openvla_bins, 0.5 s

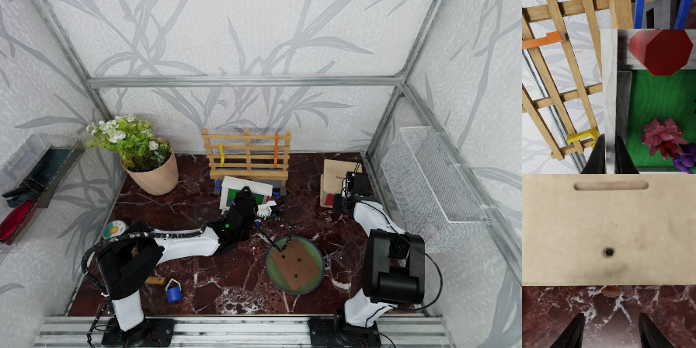R 306 115 942, 10 11 99, 98 13 -12, 47. L -51 59 879, 5 -62 79, -18 77 61, 7. Camera 898, -1 -63 -78

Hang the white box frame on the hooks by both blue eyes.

128 128 128 128 128 128 129 132 123 132 136 127 130 0
